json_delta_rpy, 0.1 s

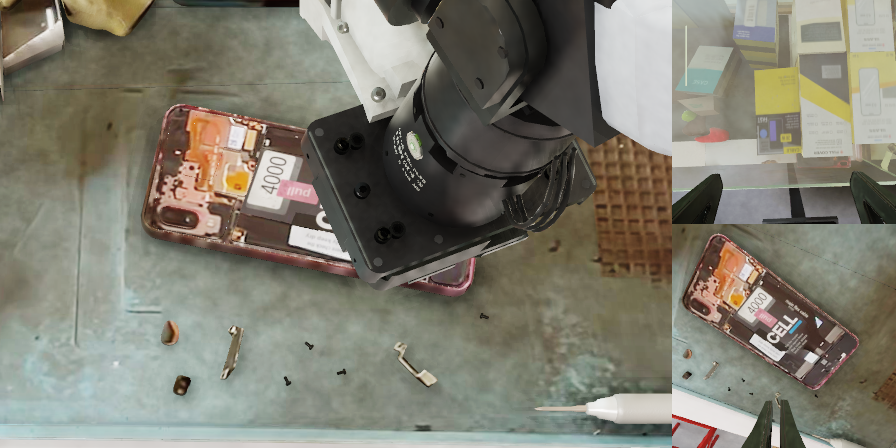R 310 -134 67, 13 8 -99, 37 -93 -3, 8. L 275 347 305, 47 -2 -88, -2 -100 1, 92. Camera 2 -4 700, 44 -15 -89, -7 -99 13

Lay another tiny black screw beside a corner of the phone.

{"right": {"position": {"x": 0.7, "y": 9.1, "z": -1.5}, "rotation": {"roll": 0.2, "pitch": 0.4, "yaw": -2.6}, "grip": 0.17}}
